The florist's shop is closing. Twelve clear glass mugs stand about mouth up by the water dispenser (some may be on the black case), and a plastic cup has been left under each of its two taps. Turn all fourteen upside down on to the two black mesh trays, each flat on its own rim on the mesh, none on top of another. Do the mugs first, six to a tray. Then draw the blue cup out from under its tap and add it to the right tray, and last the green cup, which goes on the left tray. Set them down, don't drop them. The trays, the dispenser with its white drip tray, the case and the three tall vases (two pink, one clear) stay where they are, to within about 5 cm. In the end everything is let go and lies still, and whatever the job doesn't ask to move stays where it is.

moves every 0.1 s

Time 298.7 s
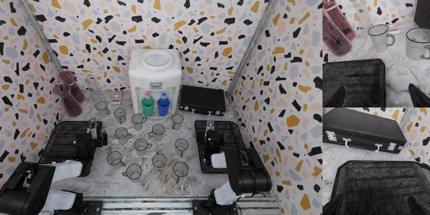C550 R574703383528543586596480479098 L417697373487534593599511510099

R500496499499500500500
R500491498498500500500
R498477494495499501500
R496464493493498502500
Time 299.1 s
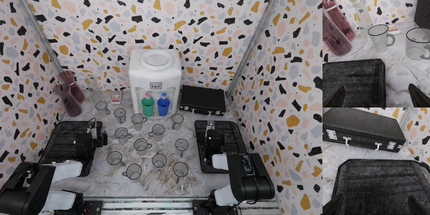C550 R574700382527545585596480480098 L417697373487534593599511510099

R484463483486493507500
R474475470478488511500
R466493451467485514500
R461504439460484515500
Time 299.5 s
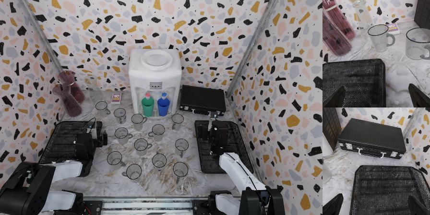C550 R568683377515555582599487490098 L417697373487534593599511510099

R456507428456486514500
R452505420454489512500
R451502414454492508500
R454497410454495505500
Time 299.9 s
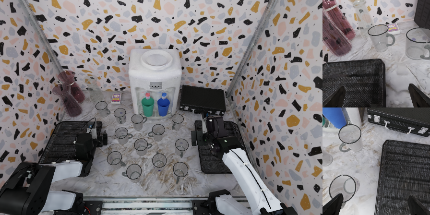C550 R551679358497581559600497509098 L417697373487534593599511510099

R456495410454498501500
R459495410452500497500
R462501414452502492500
R466505419453503488500
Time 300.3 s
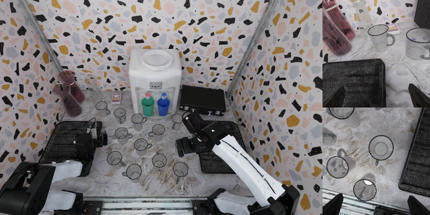C550 R532676335494598521598502518098 L417697373487534593599511510099

R479523443466503489500
R489535466480502492500
R502537480490502494500
R505533487494500495500
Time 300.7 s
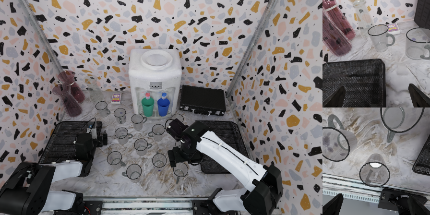C550 R528686325502600499598498518098 L417697373487534593599511510099

R502520493497500497500
R501510496
R500504496
R502503494
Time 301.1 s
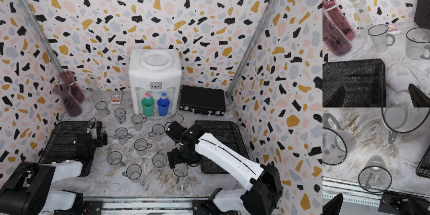C550 R528689325502600500598498518098 L417697373487534593599511510099

R503503493498499498500
R504503493497499497500
R504503493498499498500
R503501495
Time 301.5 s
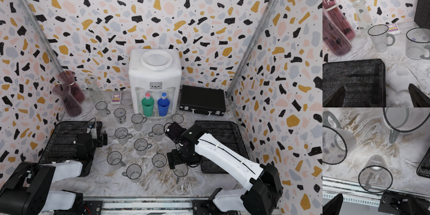C550 R528689324502600499598498518098 L417697373487534593599511510099

R503501495
R503500497
R502499498
hold
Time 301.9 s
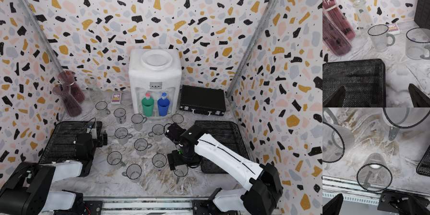C550 R528690323504600498598497519098 L417697373487534593599511510099

hold
hold
hold
R497510502 L501499498
R494520503502501501500 L503498496
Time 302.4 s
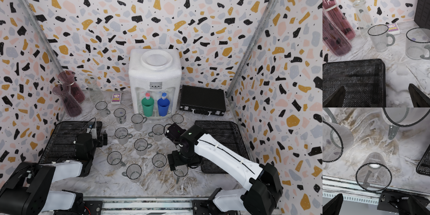C550 R529691323504600497598496519098 L417697373487534593599511510099

R493533504 L511492493501501495500
R490539507503501503500 L519486489502502491500
R491536509503500503500 L531477490505509479500
R491532509503500503500 L539473492507515470500
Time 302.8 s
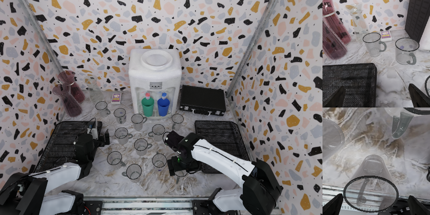C550 R529701321506600496598495518098 L422692371493530595600504506099

R491523508503500503500 L541474493506520465500
R492517507503500502500 L544474492506523463500
R493511506 L540474488504524464500
R495508505 L539471484503525464500
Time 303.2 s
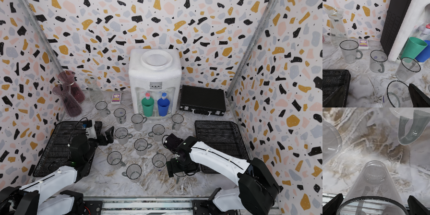C550 R528707322504600497598496518098 L433683369519521596595471488099

R497505504 L538464480503526464500
R497504504 L537460476503528465500
R497503504501500500460 L536460471501530467500
R498503504500500500460 L535461466500532469500
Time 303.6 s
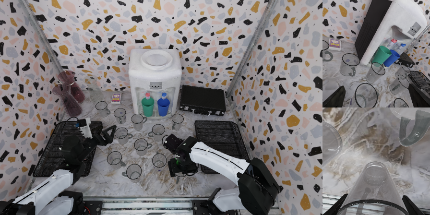C550 R528708322504600497598497518075 L442670363548505588572440464099

R499492503500500500474 L534463461498534471500
R501481501500500500484 L533464456496535473500
R498458498501501509484 L529468452494537476500
R495436495502502518484 L527470449493538479500
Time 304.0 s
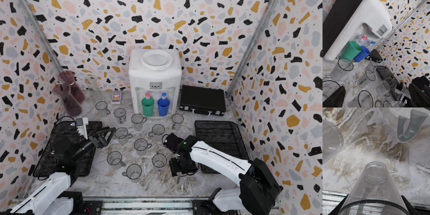C550 R528703321502600497598498518070 L449660353571491570540423450099

R485429495506501537490 L524477447491539483500
R479433494509500551490 L522482445490539487500
R474444493510495557490 L518491448489537492500
R468450493512490560490 L515496452489535496500
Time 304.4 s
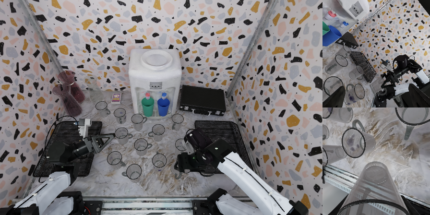C550 R526685320460591508591539512070 L454655340589485542510414449099

R456448503517485560490 L517501465491527498500
R448441513523482562490 L519503478493519499500
R443438524528481557490 L522502492497509499500
R442436531531482552490 L523502505500501499500
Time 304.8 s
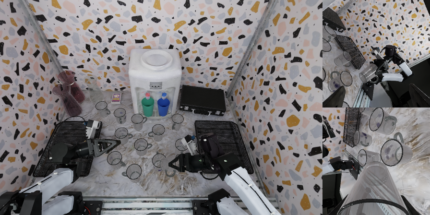C550 R514678322422561512562575523070 L460656334596486525498411455099

R444436534532483545490 L519501508500499499500
R447435534534483541490 L514499508500499500500
R447434529535481539490 L507497507
R448436525536480537490 L503496506
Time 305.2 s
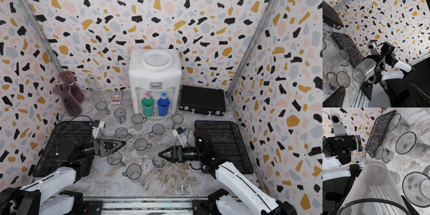C550 R501673331407536511538585538070 L464657334596486523497410456099

R446433524538479535490 L501496505502498500500
R443432524538479533490 L501496505
R450436521533483527490 L500496503
R458436518529487522490 L500497502
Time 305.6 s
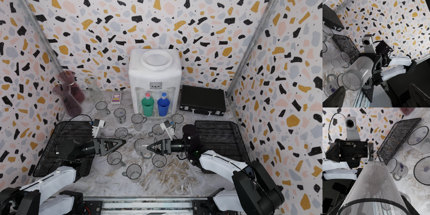C550 R487670338402520501518585550070 L465656335596485525498411455099

R475435510526492518490
R489443503523495515490
R496457499518496512490
R497464498515496510490
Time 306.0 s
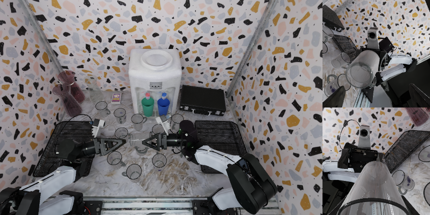C550 R483663341401513500510581558070 L465656335596485525498411455099

R498466498514496509490
R498467498514497509490
R498469499513498508490
R499474500511499507490
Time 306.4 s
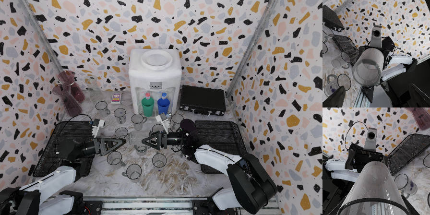C550 R482659340400509498506577563070 L465656335596485525498411455099

R500481499509499505490
R500487499506500504490
R500493499504500502490
R500497501
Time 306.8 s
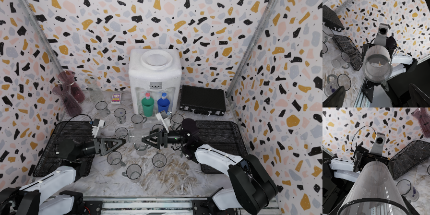C550 R482654340400505497502573568070 L465656335596485525498411455099

hold
hold
hold
R500502501
hold
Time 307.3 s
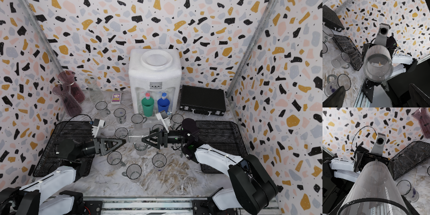C550 R482654340400505497501573569070 L465656335596485525498411455099

hold
hold
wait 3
L508496508500498500500
L516493517499496500500
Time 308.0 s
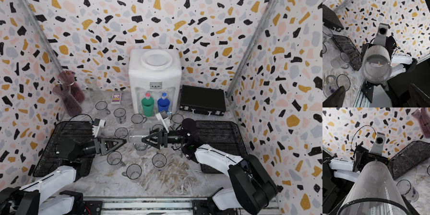C550 R482654340400505497502573569070 L465656335596485524498411455099

L523492521499495500500
L525496523498493500500
L521502518498495501500
L517504512498496501500
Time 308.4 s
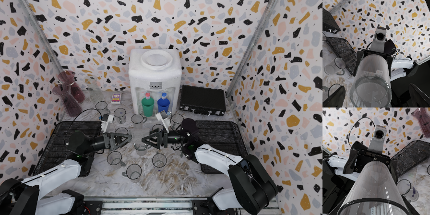C550 R482655340400505497502573568070 L474652339596484523497411454099

L509504508499497501483
L505503504499499501483
L501503504500499501460
L500503504500499501462
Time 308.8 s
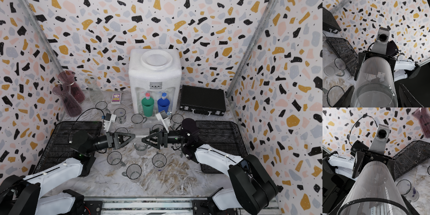C550 R482654339400505497501573569070 L477652340596485525498411455064

L500503503500499501476
R500503501 L500501501501499501484
R500502501 L500502501501500501484
R500502501 L500501501501500501484
R501502501499501500529
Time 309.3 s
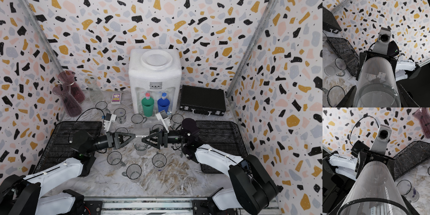C550 R482654339400505497501572569074 L477652340596486525498410456061

R501502501499500500529
R507503499498499499521 L492502496501501500490
R513504498497499499500 L484498490502503499490
R528507497496499497500 L465498494500497500490
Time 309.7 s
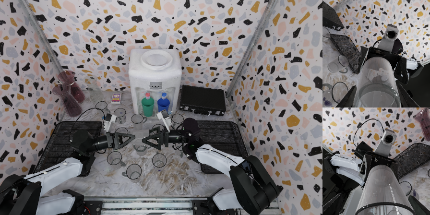C550 R484652340400503497500571571098 L474655340596488524500410457061

R540511498493499496500 L450500498498491502490
R542522508487509489500 L438504519494476506490
R536534518480518483500 L437510535490466511490
R529541522476523477500 L434516537486462515490
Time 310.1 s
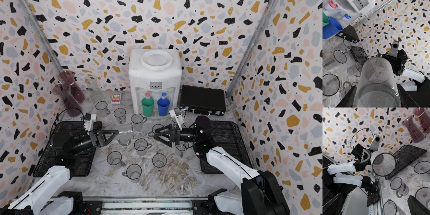C550 R496651344401509508512573567098 L455654347587495548516410461061

R526542526475525473500 L429516536484461518490
R528542527475525469500 L421517524484463520490
R532544525475524465500 L418519513482467521490
R537549519474522461500 L415522502480470522490
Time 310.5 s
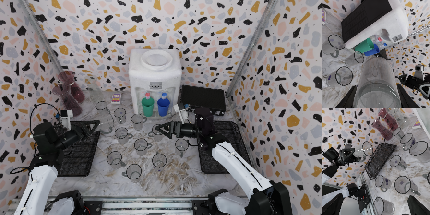C550 R500654353409530527541575552098 L433655356562515577543411483061

R541552514474520458500 L414522495479473523490
R546557507473517455500 L411524488475475524490
R550558501472515453500 L410526483472476525490
R553555493472511451500 L410525475467477526490
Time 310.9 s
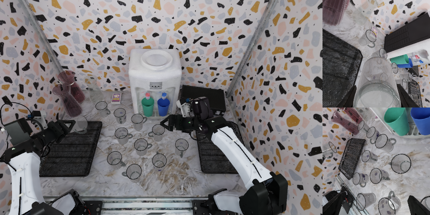C550 R511662363437569536577557527098 L399660356523550584564428525061

R555551487472507450500 L411524468463478526490
R555549480471503450500 L420520456457479525490
R553547474470499450500 L427518446452480523490
R550548471469495451500 L450514432448484518490
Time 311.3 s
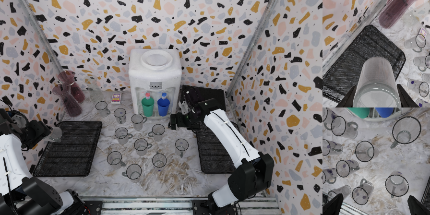C550 R524672364474594523596523515098 L373665348491581558569464562061

R548547470469493453500 L468510422445486514490
R533552475475494467500 L488519436458491507490
R518554480482495482500 L501527455471494501490
R511546480486497491500 L509534476484498497490
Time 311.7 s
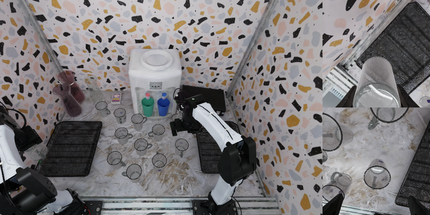C550 R531685361500600506598499518098 L367670333480595523566495575061

R507540480488498495500 L511537490493499495490
R505528484490499496500 L508526495497499496490
R505521485491499496500 L503513499
R505517486491499496500 L500502502
